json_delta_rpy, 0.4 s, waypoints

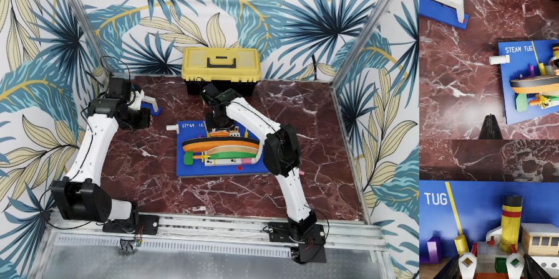R 387 -4 94, 22 4 -98, 12 -99 -1, 62. L 312 259 223, 42 -23 -88, -2 -97 24, 0. Camera -179 10 979, 50 2 -87, 5 -100 1

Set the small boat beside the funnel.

{"right": {"position": {"x": 5.3, "y": -2.6, "z": 6.2}, "rotation": {"roll": -0.3, "pitch": -2.3, "yaw": -1.5}, "grip": 0.23}, "left": {"position": {"x": -0.2, "y": -0.1, "z": 0.1}, "rotation": {"roll": 0.0, "pitch": 0.0, "yaw": -0.1}}}
